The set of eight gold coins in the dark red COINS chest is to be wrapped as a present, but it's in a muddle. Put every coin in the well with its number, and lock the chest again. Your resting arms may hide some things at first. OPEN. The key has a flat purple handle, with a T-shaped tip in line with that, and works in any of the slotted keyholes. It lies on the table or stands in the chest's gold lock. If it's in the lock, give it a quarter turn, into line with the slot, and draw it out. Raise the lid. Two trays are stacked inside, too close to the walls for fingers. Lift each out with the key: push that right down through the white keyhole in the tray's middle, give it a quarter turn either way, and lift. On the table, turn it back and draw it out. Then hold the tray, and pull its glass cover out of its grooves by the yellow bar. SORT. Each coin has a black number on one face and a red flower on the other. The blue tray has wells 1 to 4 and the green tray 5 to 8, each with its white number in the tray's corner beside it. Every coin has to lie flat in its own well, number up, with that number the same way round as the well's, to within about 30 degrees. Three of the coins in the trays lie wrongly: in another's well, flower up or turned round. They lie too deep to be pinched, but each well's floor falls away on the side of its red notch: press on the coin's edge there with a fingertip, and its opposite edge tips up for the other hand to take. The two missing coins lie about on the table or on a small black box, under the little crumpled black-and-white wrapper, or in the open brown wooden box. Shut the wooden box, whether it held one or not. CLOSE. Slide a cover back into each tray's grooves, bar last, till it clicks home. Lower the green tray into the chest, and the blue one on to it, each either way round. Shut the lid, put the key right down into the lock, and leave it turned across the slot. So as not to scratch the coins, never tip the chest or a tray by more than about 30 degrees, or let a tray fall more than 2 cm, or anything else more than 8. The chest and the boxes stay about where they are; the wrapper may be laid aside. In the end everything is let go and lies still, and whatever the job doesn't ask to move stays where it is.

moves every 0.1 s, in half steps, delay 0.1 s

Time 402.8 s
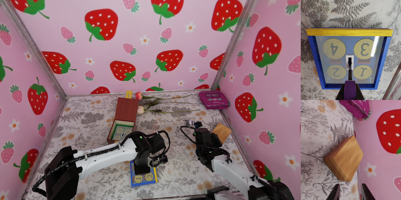C547 R590678346559548565563423499032 L495685307500600500513500401012

L506512498
L502510498
L500508496
L500504496
hold
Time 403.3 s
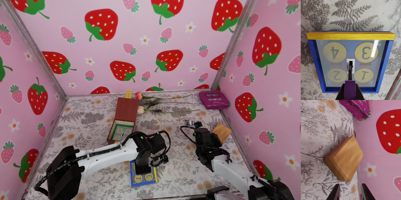C547 R590678346559548565563423499032 L496686307500600500513500401012

hold
L504504500500500498490
L508504503
L506506502
L504508500
L502506500
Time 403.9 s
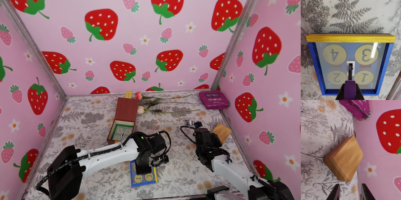C547 R590678346559548565563423499032 L497687307501600500513500401012

L500508498498500500490
L500510498
L498512498498500504490
L498514498
L496518498498500506490
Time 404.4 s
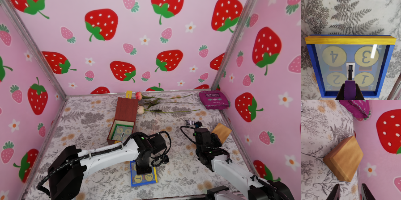C547 R590678346559548565563423499032 L497687307501600500513500401012

L496516498498500506490
L496516498498500506490
L496516498498500506490
L496516498498500506490
L496516498498500506490
L496516498
L496516498
L496516498
L496516498
L496516498
L496516498
L496516498
L496516498
L492508497498500502490
L490502495500500500490
L488502495
L488502493
L488506495
L490510495
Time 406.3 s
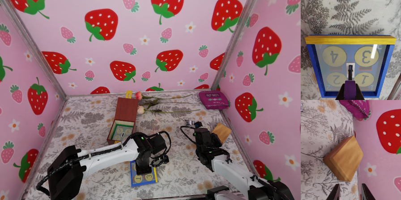C547 R590678346559548565563423499032 L497687307502600500513500401012

L492510493
L496512494
L498512496
L500512498
L502512498
L506512498
L506512498
L506512498
L504512498
L506512498
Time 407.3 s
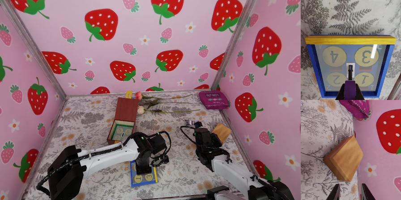C547 R590678346559548565563423499032 L497687307501600500513500401012

L504512498
L504512498
L506512498
L504512498
L504512498
L504512498
L504512498
L506512498
L504512498
L498508498
L490502495
L488502495
L488502495
L490506495
L490510493
L492512493
L496512494
L498512496
L500512496
L504512498
L506512498
L506512498
L506512498
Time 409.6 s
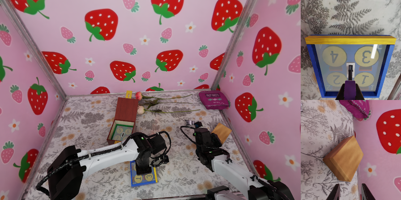C547 R590678346559548565563423499032 L497687307501600500513500401012

L506512498
L506512498
L506512498
L506512498
L506512498
L506512498
L506512498
L506512498
L506512498
L506512498
L506512498
L500510496498498502490
L496506496
L496506496
L496506496
L496506496
L496506496
L496506496
L496506496
L496506496
L496506496
L496506496
L496506496
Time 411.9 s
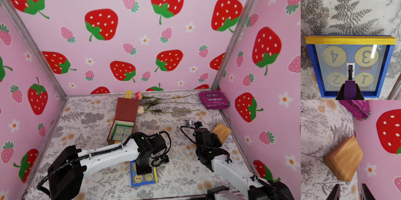C547 R590678346559548565563423499032 L497687307501600500514500401012

L496506496
L496506496
L496506496
L496506496
L496506496
L496500496
L494492496
L494494496
L494494496
L496496496
L494498496
L494502496
L494504496498500504490
L492508495
L492510495496500506490
L492512493496500506490
L492516493495500508490
L492516493495500508490
L492516493495500508490
L492516493495500508490
L492516493495500508490
L492516493495500508490
L492516493495502508490
L492516493496502506490
L490516493496502506490
L492516493496502506490
L492516493496502506490
L492516493496500506490
L492516493496500506490
L492516493496502506490
L492502495498502502490
L494488496500502500490
L494488496
L494490496
L494490496
L494490496
L494490496
L494490496
L494490496
L496490498
L496490498
L498490498
L502486502
L502486502
L504488502
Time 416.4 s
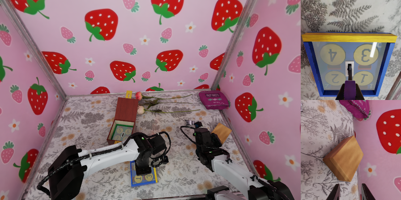C547 R590678346559548565563423499032 L496687306500600499514499401012

L506490504
L508494507
L508494507
L508494507
L508502507
L505508508502498500490
L504508506
L505512508
L505516508
L507518509
L509518509
L509518511
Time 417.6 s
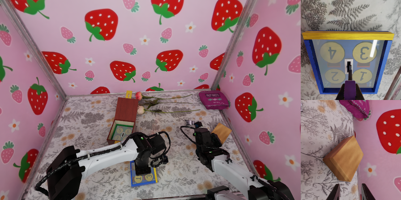C547 R590678346559548565563423499032 L496686306500600499514499401012

L509518511500498500490
L511520511
L511522511
L511522509
L511524509500498500490
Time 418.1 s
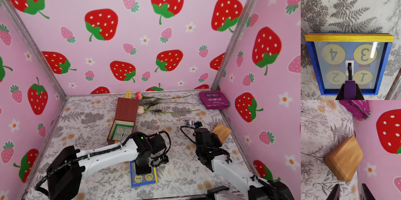C547 R590678346559548565563423499032 L497686307501600500514499401012

L509522509
L507522509
L506522506
L506522504
L504520504
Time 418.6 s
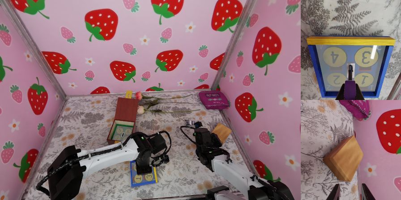C547 R590678346559548565563423499032 L498687307502600500514500401012

L504516504
L504516502
L504516502
L504516502
L502516502
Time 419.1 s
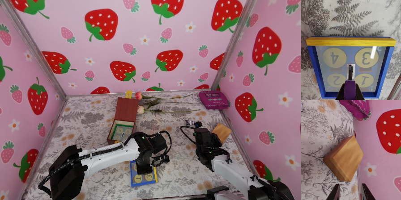C547 R590678346559548565563423499032 L498687307501600500514500401012

L502516502
L502516502
L504516502
L504516502
L504516502
L498514500500500496490
L494510500501500490490
L488512497503500484490
L484512495502500480490
L483510493501500486490
L483510491498500494490
L481510490
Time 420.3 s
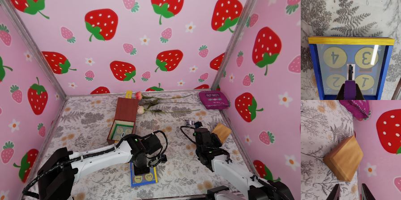C547 R590678346559548565563423499032 L497687307511599502514501401012

L477512488
L475512486
L475514486
L477516488495502508490
L481520488493502514490
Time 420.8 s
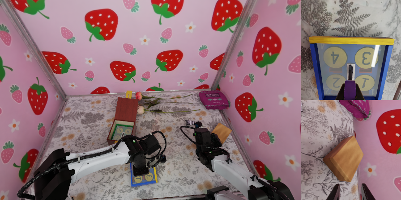C547 R590678346559548565563423499032 L497687307513599503514501401012

L487520491493502517490
L490522495492500521490
L492524497494500522490
L492526499497500518490
L492526497499500514490
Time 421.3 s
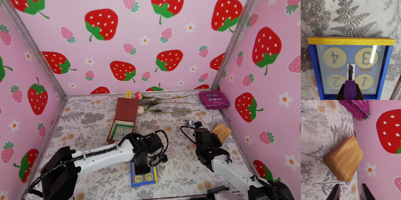C547 R590678346559548565563423499032 L497687307507600500514499401012

L490526495499500510490
L490526497499500508490
L490526497499500508490
L490526497499500508490
L490526495499500508490
L490526495499500508490
L490526495499500508490
L490526497499500508490
L490526497499500508490
L490526495499500508490
L490526495499500508490
L490526497499500508490
L494506498499500510490
L500488498499500512490
L496488498496500520490
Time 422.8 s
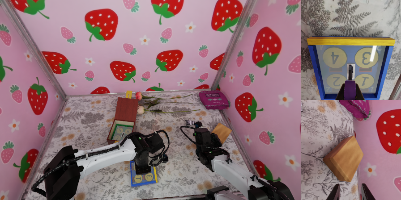C547 R590678346559548565563423499032 L498687308504600499514499401012

L490486497498500524490
L482488495498500528490
L479490492496500532490
L477492492498500526490
L475492490498498520490
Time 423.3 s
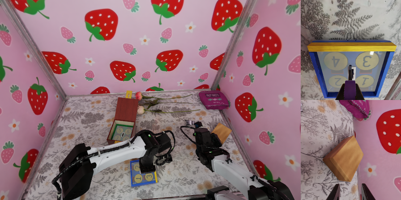C547 R590678346559548565563423499032 L500687308493600497513498401012

L475494490499498514490
L477494492499498512490
L477494492499500512490
L477494492499500512490
L477494492499500512490
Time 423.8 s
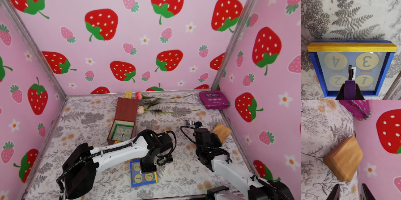C547 R590678346559548565563423499032 L499687308491600497513499401012

L479494492499500510490
L486494495500500506490
L494494498
L500496500
L502496500
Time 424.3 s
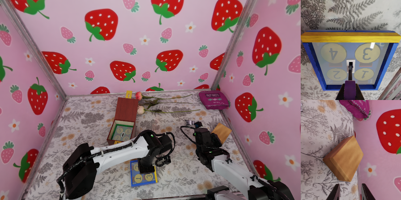C547 R590678346559548565563423499032 L497687307486599497513498401012

L504496500
L504496500
L504496500
L504496502
L504496502
L504496502
L502496502
L504496502
L504504502
L504510502
L504512502
L504514500
L502516498
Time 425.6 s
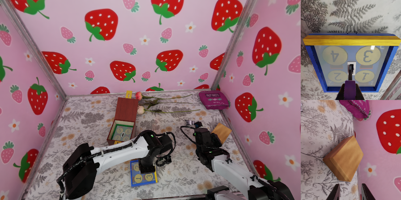C547 R590678346559548565563423499032 L498687308488599498513499401012

L504518498
L502520498498500498490
L502522498500500494490
L496524498501500488490
L496520500504500480490
L498506502504500476490
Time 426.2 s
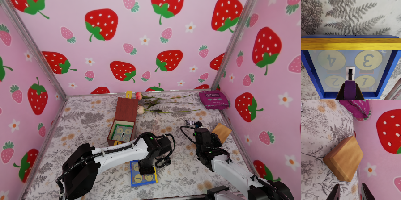C547 R590678346559548565563423499032 L497691307492600499513500401012

L500500502502500476490
L502502502499500484490
L502506500499500490490
L502504500
hold
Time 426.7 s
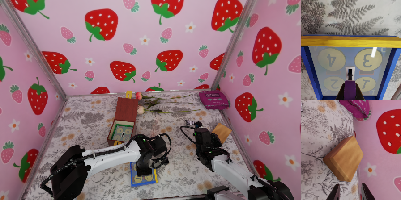C547 R590678346559548565563423499032 L497691307499600500514501401012

hold
hold
hold
hold
hold
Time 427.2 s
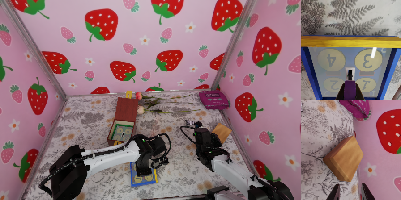C547 R590678346559548565563423499032 L496691307500600500514500401012

hold
hold
L502506500
L502512502
L502516502
L502512502
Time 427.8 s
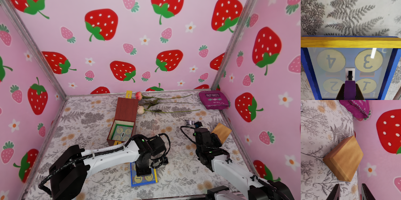C547 R590678346559548565563423499032 L496692307501600500514500401012

L500510500
L500508500
L500508500
L500510500
L500508500
L500508500
L500508500
L500508500
L500508500
L500508500
L500508500
L500508500
L500508502500456502490
L500508502500410502490
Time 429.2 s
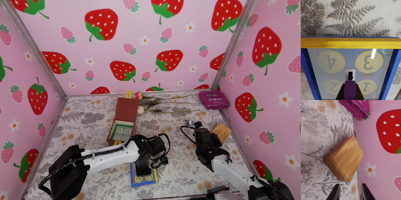C547 R590678346559548565563423499032 L496692307501600500516500401012

L498508502498372502490
L498508504498352502490
L498508504498342502490
L496508504498336502490
L496508504500334502490
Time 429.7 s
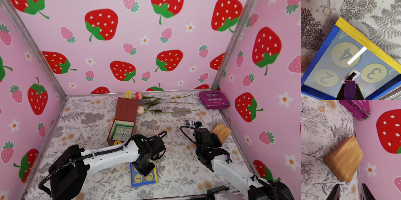C547 R590678346559548565563423499032 L496692307500600501587500451012

L496508502500332502490
L496508502500376502490
L496508502500420502490
L498496502500458502490
L498484502500478502490
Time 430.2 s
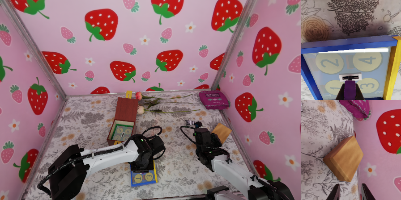C547 R590678346559548565563423499032 L496692307499600501600501507012

L498472502500486502490
L498462502500492502490
L498462502500494502490
L498466502
L498470504
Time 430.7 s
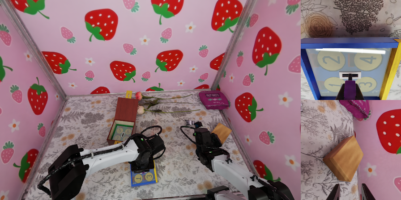C547 R590678346559548565563423499032 L496691307499600500599501511012

L500470504
L500470504
L500470504
L498472504
L496480502
L492488501
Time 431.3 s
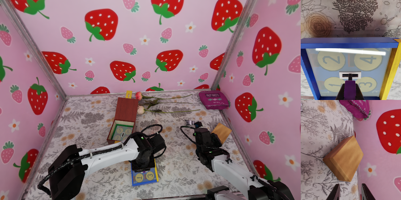C547 R590678346559548565563423499032 L497688308500600500599500513012

L492492499
L496494502
L500494504
L502494506
L502494506
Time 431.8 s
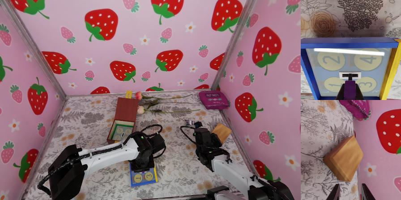C547 R590678346559548565563423499032 L496688307498600499599502513012

L502494504
L504494504
L504494502
L504494502
L504496502
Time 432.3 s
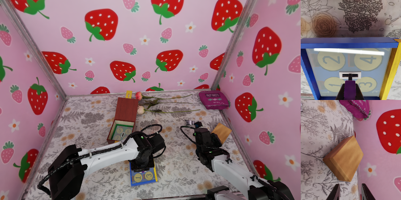C547 R590678346559548565563423499032 L495687308498600500599502513012

hold
hold
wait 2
L500472502
L498444502
L491422511
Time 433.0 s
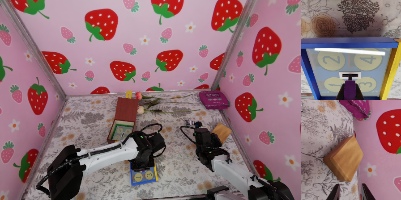C547 R590678346559548565563423499032 L497684308499600501599500513012

L479416516
L464422521498522506490
L456430521495546510490
L447452532495570512490
L443470542495586512490
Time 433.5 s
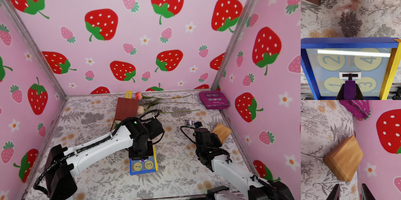C547 R590678346559548565563423499032 L494667316503600504600497500012

L440496552495596512490
L441510558495602512490
L449520560495606512490
L455524565493608510490
L459528567493610510490
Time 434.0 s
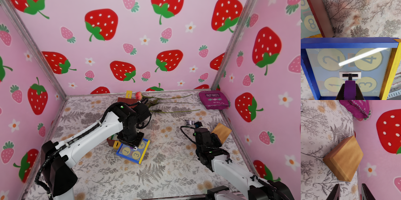C547 R590678346559548565563423499032 L482663330503600503583500444012

L459526567493610508490
L457526565493610508490
L457524565494610506490
L457524565494610506490
L459526565494608506490
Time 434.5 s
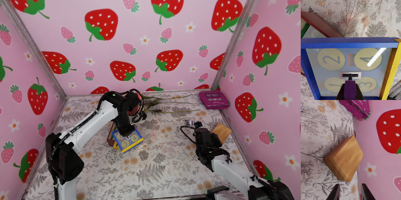C547 R590678346559548565563423499032 L472663345503600503537502407012

L459526563494608506490
L457528563496608506490
L462540555492584505490
L468554548490560505490
L484552529488538505490
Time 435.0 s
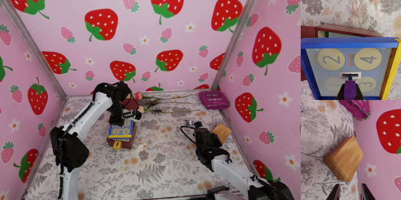C547 R590678346559548565563423499032 L463665358502600503490503401012

L497544510488524503490
L506530498490514501490
L508522497492510499490
L510520497492506499490
L508522497492504499490
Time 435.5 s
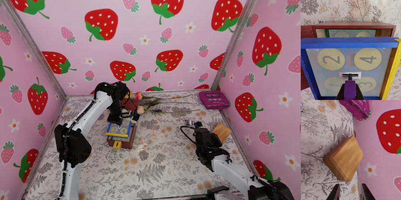C547 R590678346559548565563423499032 L462667359501600502483502401012

L508522497492504499490
L508518495494502500490
L506512496
L504504496
L502502498
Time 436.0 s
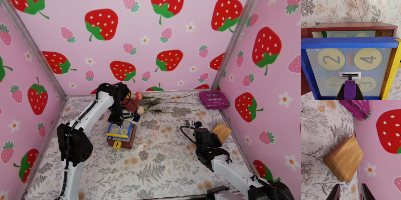C547 R590678346559548565563423499032 L463669359501600499482499402012

L502502498
L500504498
hold
hold
hold
hold
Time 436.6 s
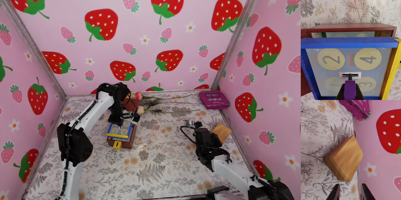C547 R590678346559548565563423499032 L463670359501600498482499402012

hold
hold
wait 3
L502502500
L506508500
L506512500
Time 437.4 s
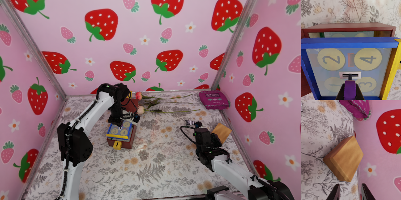C547 R590678346559548565563423499032 L463671358501600497482497402012

L506514502
L506514502
L504512504
L504508504
L502504506506498498490
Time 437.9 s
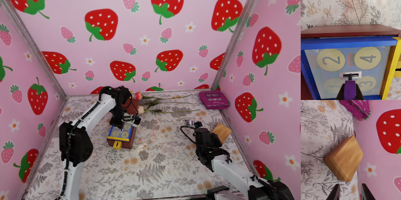C547 R590678346559548565563423499032 L463676358500600496482496402012

L502496506506498496490
L502492506506498496490
L502494506506500496490
L502490504506500496490
L500486504506500496490
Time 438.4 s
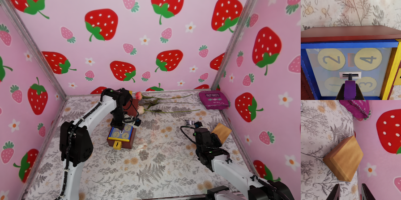C547 R590678346559548565563423499032 L463680358500600495482495402012

L502480504506500496490
L502478504506500496490
L500478502506500496490
L500478504506500498490
L500478502506500498490
L500478502506500498490
L500480504506498498490
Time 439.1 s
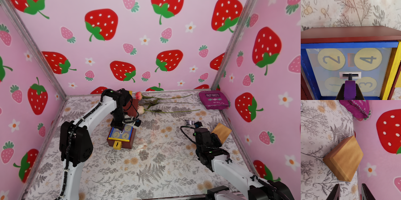C547 R590678346559548565563423499032 L464679358501600496482496402012

L500486504
L500496502
L500504502
L500506502
L500506502
